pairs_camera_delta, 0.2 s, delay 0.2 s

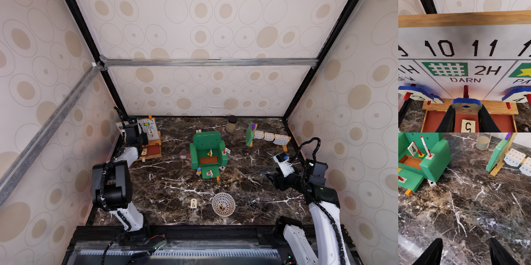R 338 184 767, -35 -8 93, 88 -37 30, 55. L -339 18 957, -23 -25 94, 97 -15 20, 29. Camera 884, 1 -64 -77

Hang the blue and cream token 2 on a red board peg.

R: rotation rx=+0.1 ry=-0.1 rz=+0.0 grip=+1 | L: position x=-2 y=+2 z=+5 rotation rx=-0.6 ry=+0.0 rz=-0.2 grip=-29
